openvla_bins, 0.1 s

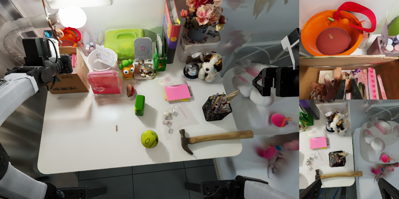R 332 -48 479, -4 -9 99, 100 -3 3, 95. L -341 -157 717, -7 -39 92, 100 -5 5, 10. Camera 721, 2 -41 -91

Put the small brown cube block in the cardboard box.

128 128 128 128 128 128 255 128 128 129 121 128 128 0
